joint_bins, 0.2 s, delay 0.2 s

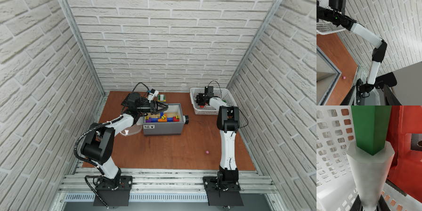R joints -1 142 113 -17 -14 92, 636 -279 53, 68 23 -70, -73 5 -69, 20. L joints -20 95 59 33 69 -62, 335 21 292, 3 -100 -1, -44 -3 90, 41. Camera -140 71 865, 65 -1 -76, 0 -100 2

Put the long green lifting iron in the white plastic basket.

128 128 129 127 128 128 20 128 128 128 128 128 128 110
